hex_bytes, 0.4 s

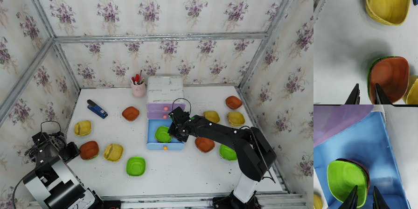R 91 807 459, -24 91 34, 87 35 -34, 27. L -400 816 360, 13 89 43, 82 -34 46, 26. Camera 877, 0 77 64, 100 0 0

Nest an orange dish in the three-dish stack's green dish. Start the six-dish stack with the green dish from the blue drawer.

7FA805803800800800BA38047FE7FA800800800BA5
